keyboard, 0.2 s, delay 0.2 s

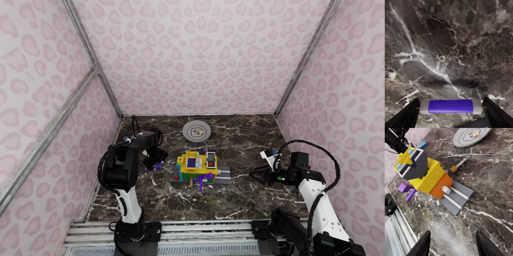R 283 712 349, -72 55 42, 68 46 57, 53. L -198 844 458, 4 100 -3, 64 0 77, 82. Camera 874, 0 75 66, 100 0 0

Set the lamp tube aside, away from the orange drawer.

L> x11
